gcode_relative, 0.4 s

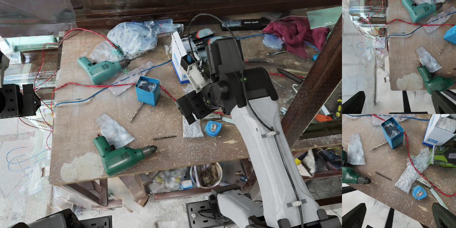R 255 -171 244, 46 22 -86, 44 -90 0, 92. L 270 261 309, 49 -1 -87, -2 -100 0, 92. Camera -72 -53 774, 49 -7 -87, -15 -99 0

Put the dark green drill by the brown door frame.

T1 G91 G1 X-8.7 Y35.1 Z-17.5 A1.2 B-1.5 C10.2 S92.2
